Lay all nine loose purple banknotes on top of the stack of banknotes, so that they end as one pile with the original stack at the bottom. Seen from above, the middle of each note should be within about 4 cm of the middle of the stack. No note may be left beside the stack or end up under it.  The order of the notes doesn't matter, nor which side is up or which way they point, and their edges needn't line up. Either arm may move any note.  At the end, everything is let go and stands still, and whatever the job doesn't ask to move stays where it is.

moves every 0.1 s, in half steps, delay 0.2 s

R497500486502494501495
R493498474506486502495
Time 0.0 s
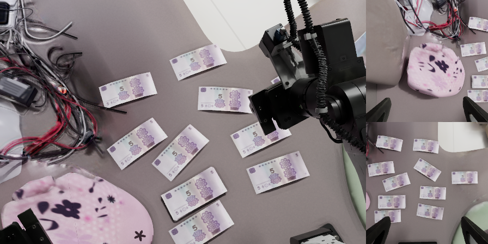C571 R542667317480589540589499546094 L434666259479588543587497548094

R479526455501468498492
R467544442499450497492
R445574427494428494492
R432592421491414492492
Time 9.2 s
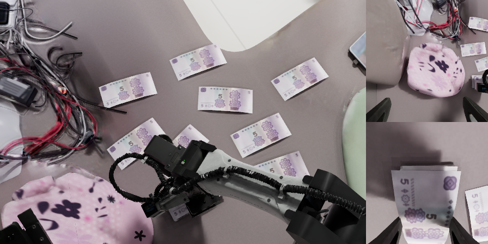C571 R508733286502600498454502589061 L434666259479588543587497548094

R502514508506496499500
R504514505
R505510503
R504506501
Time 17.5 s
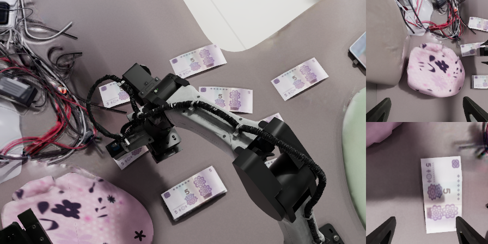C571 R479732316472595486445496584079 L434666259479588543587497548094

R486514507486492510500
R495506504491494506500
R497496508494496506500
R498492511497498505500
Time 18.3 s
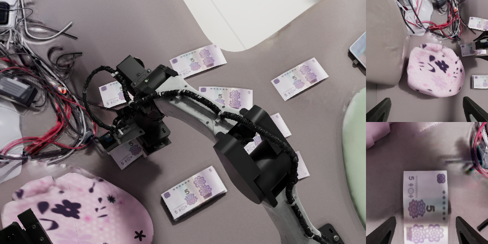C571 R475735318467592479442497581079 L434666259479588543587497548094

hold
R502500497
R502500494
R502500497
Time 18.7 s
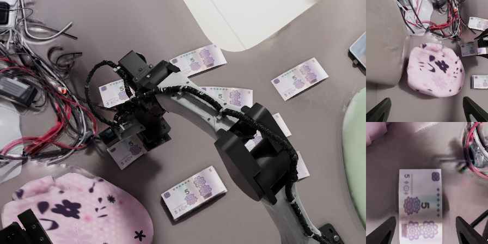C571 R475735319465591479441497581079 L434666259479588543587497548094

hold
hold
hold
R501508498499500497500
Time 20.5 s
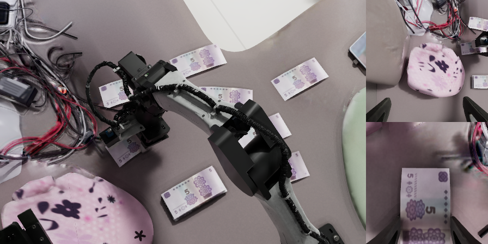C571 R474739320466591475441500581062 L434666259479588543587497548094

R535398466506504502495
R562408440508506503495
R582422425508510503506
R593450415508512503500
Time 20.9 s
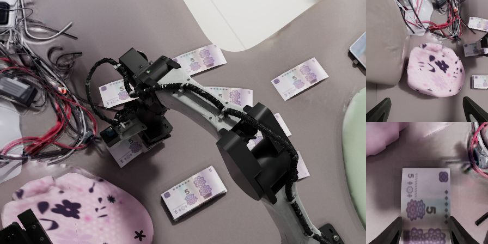C571 R479728315467591475441501581061 L434666259479588543587497548094

R589468425513516506500
R583486433514518507500
R579496440516518508500
R567506453516518508500
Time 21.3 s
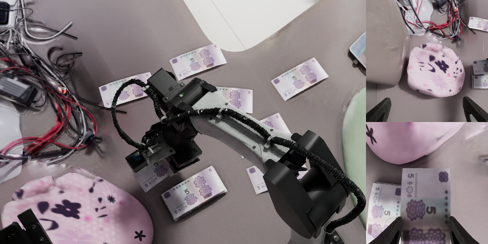C571 R496723298467591474444504583061 L434666259479588543587497548094

R560516461514516507500
R539528481513514506500
R526536491511512502500
R512534503511510502500
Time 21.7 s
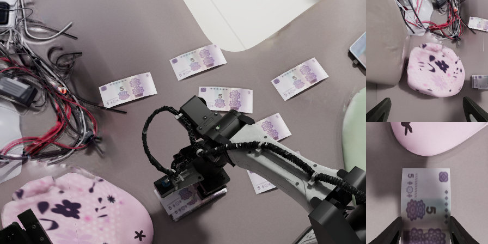C571 R507726287466591476449503586061 L434666259479588543587497548094

R505526511509508501500
R500514514511506502500
R500510514511506502500
R502510511509506501500
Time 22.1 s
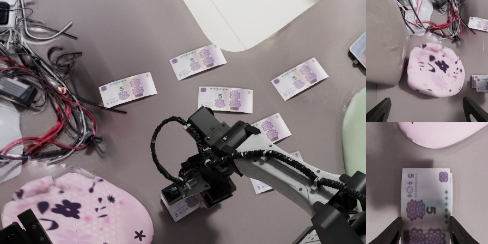C571 R508729286465591476450503586061 L434666259479588543587497548094

R503510509507506500500
R506510509507506500500
R506510509507506500500
R504508508507506500500
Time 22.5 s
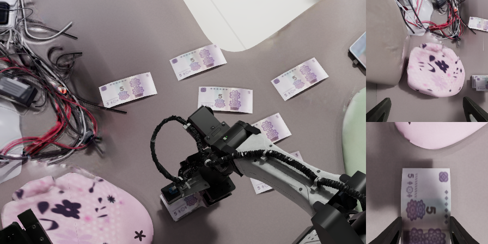C571 R508730286465591477450502586061 L434666259479588543587497548094

R501500510507504500500
R497494508506502502500
R497492505
R499494502
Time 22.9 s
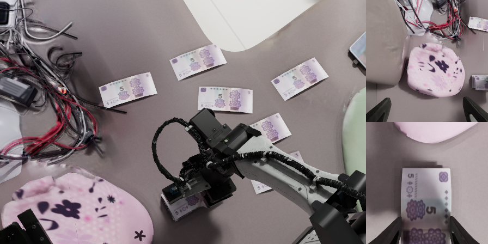C571 R509732287465591480452501588061 L434666259479588543587497548094

hold
hold
hold
hold
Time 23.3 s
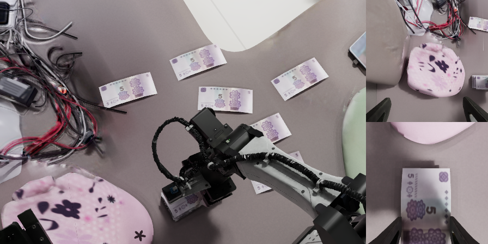C571 R509731287464591481452499588061 L434666259479588543587497548094

R501502498498500499520
R501502498498500499520
R506474502504500501512
R513444506511502502500
R550440514516506494500
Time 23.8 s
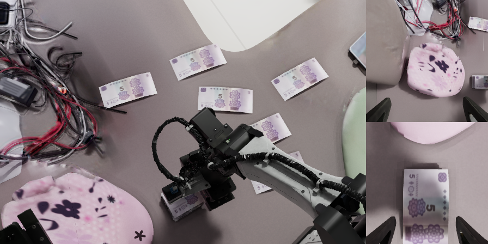C571 R509731287464591481452499588080 L434666259479588543587497548094

R588450520517510482500
R633478531517514468500
R664498532516514455500
R680518529514514450500
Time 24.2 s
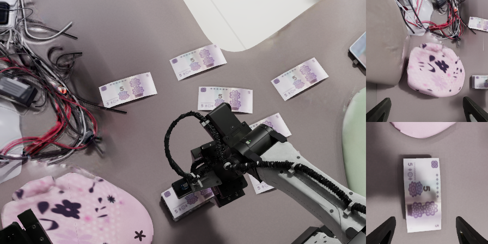C571 R518722292465593495460490591080 L434666259479588543587497548094

R687530519511512447500
R665542512509506451500
R644544512507502457500
R596554504501494467500
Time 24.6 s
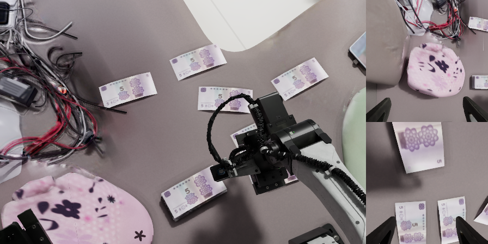C571 R545725300486599508472488595080 L434666259479588543587497548094

R560560507497492476500
R528548509497490486500
R516536508497492491500
R509516508500494493500
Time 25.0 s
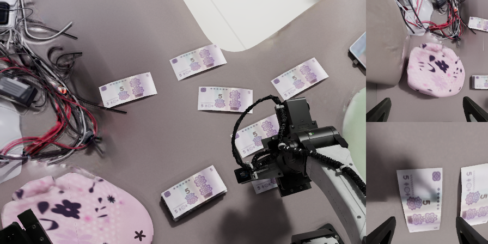C571 R557733299498600506472494596080 L434666259479588543587497548094

R507510507501494496500
R506510502498496496500
R506510499495496497500
R507508497495496497500
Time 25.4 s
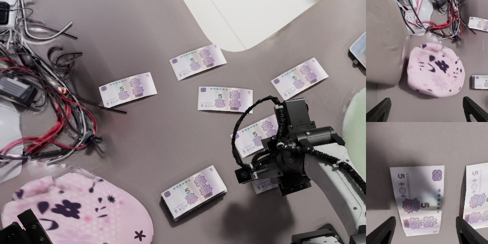C571 R557734300499600508471492595080 L434666259479588543587497548094

R507508497495496497500
R503504499
hold
hold
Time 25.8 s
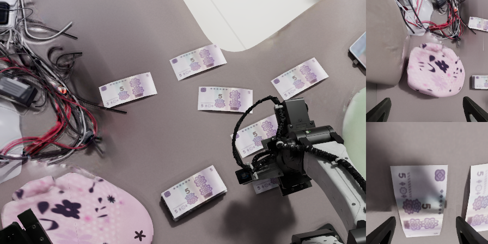C571 R558735300500600506469494595080 L434666259479588543587497548094

hold
hold
R499506497496500499500
R500514493491500499500
R501520488487500498500
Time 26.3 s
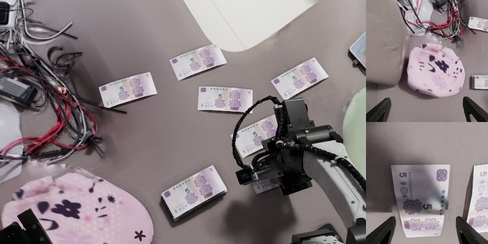C571 R558736299501600505469495595080 L434666259479588543587497548094

R501520488487500498500
R502520487487500498495
R502520487487500498495
R502522482485500497492
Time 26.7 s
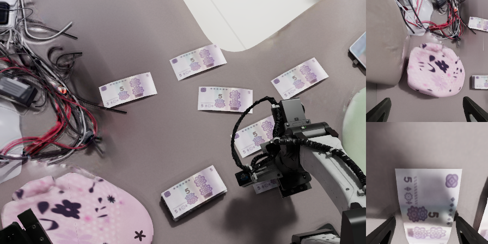C571 R558739298502600499469502595078 L434666259479588543587497548094

R503524478482502498492
R503520478485502497492
R504518476487502498492
R500480486492502497492
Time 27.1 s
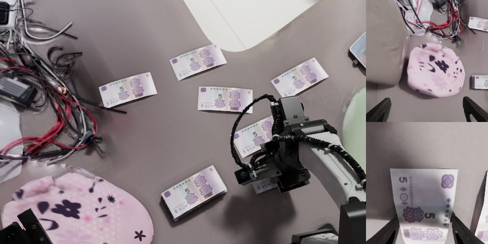C571 R558739299501600499468502595067 L434666259479588543587497548094

R497442493499502497492
R479420484499500497492
R459400482504498501495
R418406467503494502495
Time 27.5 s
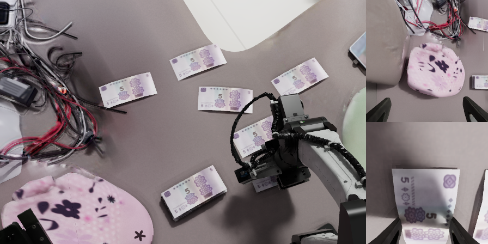C571 R558735300503600499468502595061 L434666259479588543587497548094

R396422450498494503506
R377452442493496500500
R373472442489502498500
R370490449491504496500
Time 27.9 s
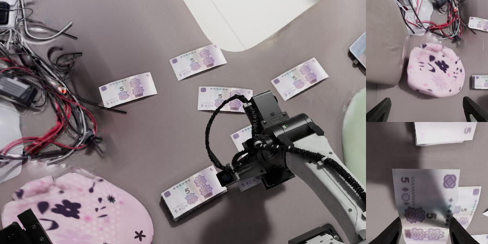C571 R541724297500600505456496590061 L434666259479588543587497548094

R371502455491506496500
R385508464495508497500
R392512474499508502500
R418516486502510504500
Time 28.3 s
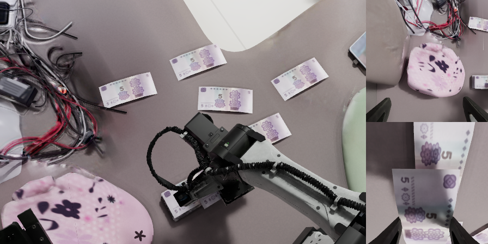C571 R520725289504600500449502586061 L434666259479588543587497548094

R435518493503510507500
R457510500503508507500
R466504504503508507500
R473496504503506507500
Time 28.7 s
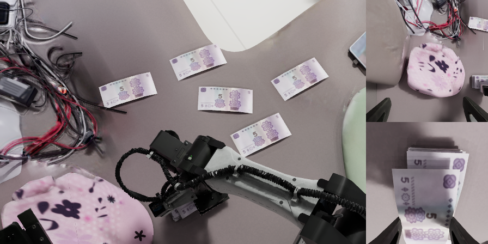C571 R512730287505600500450503587061 L434666259479588543587497548094

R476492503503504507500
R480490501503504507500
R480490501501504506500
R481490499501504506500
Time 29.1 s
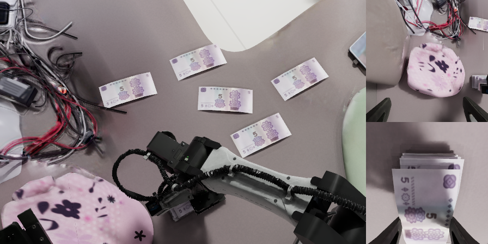C571 R511730287504600500451502587061 L434666259479588543587497548094

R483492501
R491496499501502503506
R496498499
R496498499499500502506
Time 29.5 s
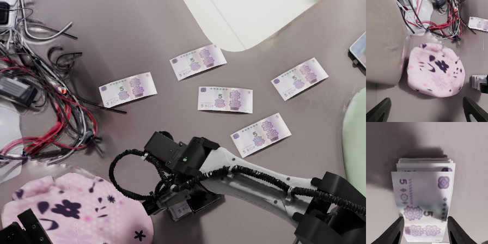C571 R509730288503600501452500588056 L434666259479588543587497548094

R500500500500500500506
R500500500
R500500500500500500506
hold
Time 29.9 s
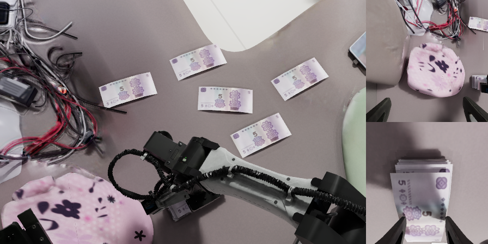C571 R509729288502600501453500588051 L434666259479588543587497548094

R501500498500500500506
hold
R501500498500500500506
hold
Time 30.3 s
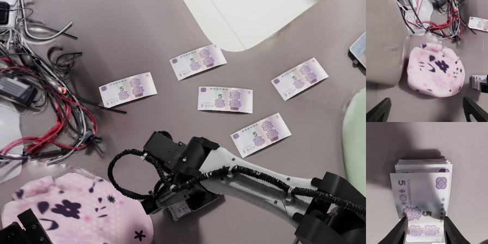C571 R508729288502600502453500588046 L434666259479588543587497548094

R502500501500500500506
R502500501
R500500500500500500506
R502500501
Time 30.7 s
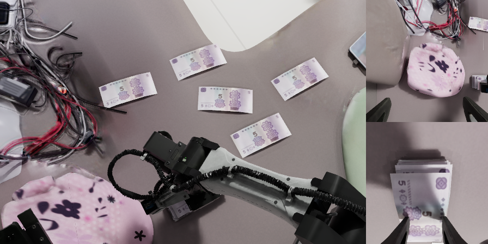C571 R508729288502600502453500588042 L434666259479588543587497548094

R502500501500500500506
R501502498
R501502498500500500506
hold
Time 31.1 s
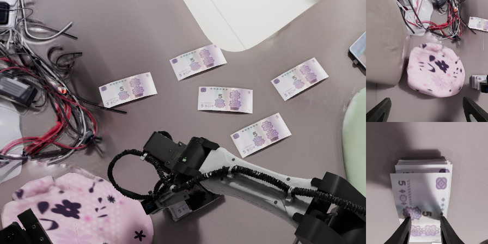C571 R508729288502600502453500588037 L434666259479588543587497548094

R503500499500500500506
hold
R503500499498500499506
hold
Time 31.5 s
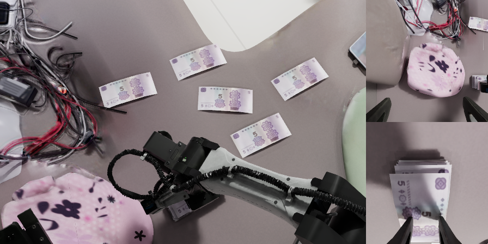C571 R508729288502600502453499588033 L434666259479588543587497548094

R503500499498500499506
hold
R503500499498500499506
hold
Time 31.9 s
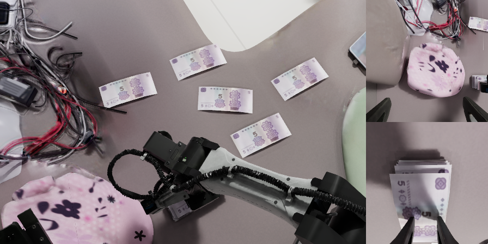C571 R508729288502600502453499588028 L434666259479588543587497548094

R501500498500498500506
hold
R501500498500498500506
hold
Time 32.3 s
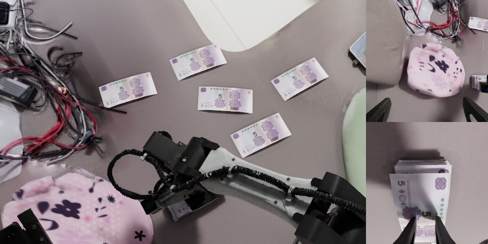C571 R508729288502600502453499588024 L434666259479588543587497548094

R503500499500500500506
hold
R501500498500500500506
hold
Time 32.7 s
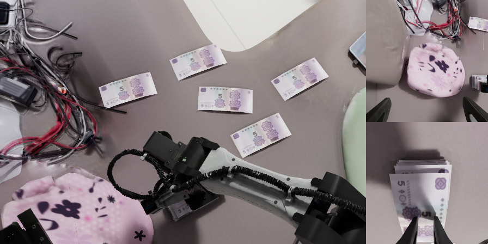C571 R508729288502600502453499588019 L434666259479588543587497548094

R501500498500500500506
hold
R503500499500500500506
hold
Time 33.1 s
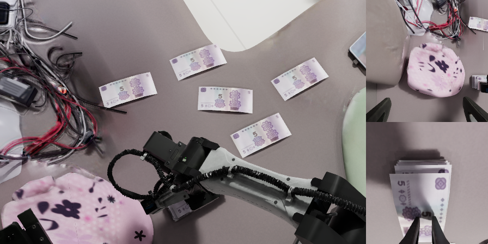C571 R508729288502600502453499588015 L434666259479588543587497548094

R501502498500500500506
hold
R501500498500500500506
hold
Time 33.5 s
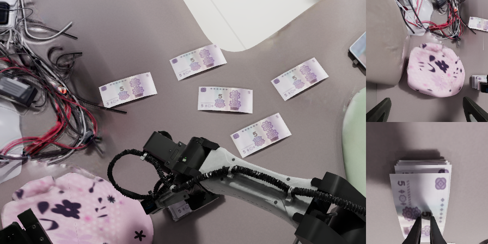C571 R508729288502600502453500588010 L434666259479588543587497548094

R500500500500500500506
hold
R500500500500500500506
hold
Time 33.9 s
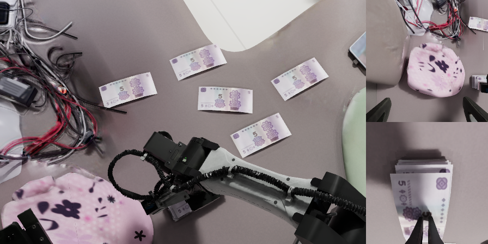C571 R509729288502600502453500588006 L434666259479588543587497548094

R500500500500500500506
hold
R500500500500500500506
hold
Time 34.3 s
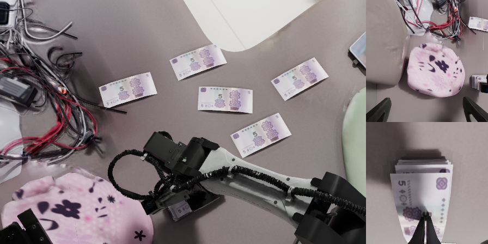C571 R509729288502600502453500588002 L434666259479588543587497548094

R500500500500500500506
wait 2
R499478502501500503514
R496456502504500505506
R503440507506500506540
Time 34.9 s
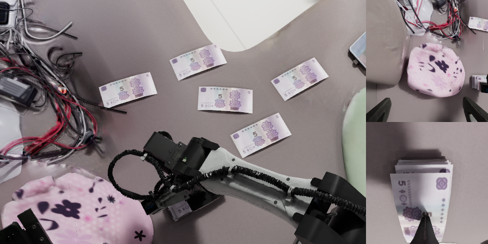C571 R509729288502600501453500588004 L434666259479588543587497548094

R508430510506500506540
R531442533505500503540
R558458550503502499535
R590480574502502497525
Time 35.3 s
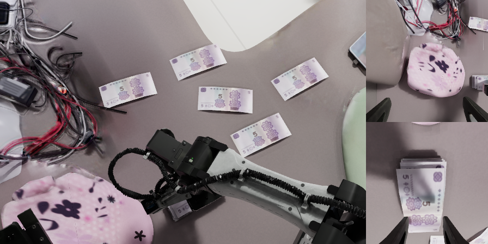C571 R509722289497600504453495588055 L434666259479588543587497548094

R605494584503500495509
R614518585498496492500
R619542582494492491500
R610548583496490492500
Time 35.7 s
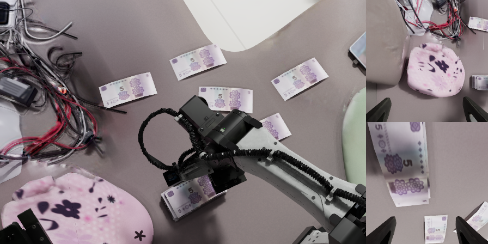C571 R525721302498600506460494592079 L434666259479588543587497548094

R603554588496488495500
R584552583499486497500
R573548578503488499500
R548544561504488501500
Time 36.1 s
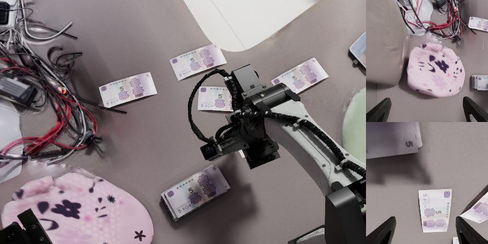C571 R544728314502600502463499593079 L434666259479588543587497548094

R528542548506488502500
R511532534504490501500
R503528521502494501500
R502522511
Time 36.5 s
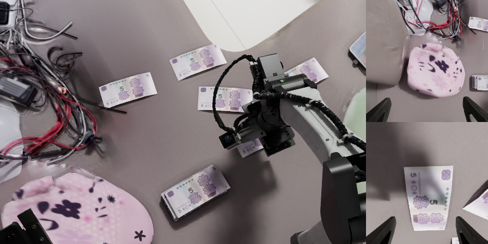C571 R550733321501600504459497591079 L434666259479588543587497548094

R503518507
R505516503
R506518502
R506516502
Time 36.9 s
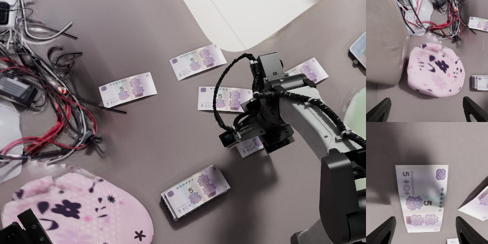C571 R549733322501600505458495591079 L434666259479588543587497548094

R504514501
R502508501
hold
hold
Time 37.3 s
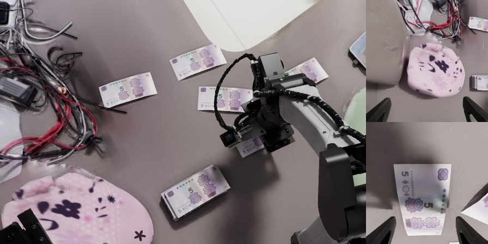C571 R550735323501600504458497591079 L434666259479588543587497548094

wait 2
R501508496497500498500
R502516494494500498500
R501522491492500497500
R502522489491500496500
R502522489491500496495
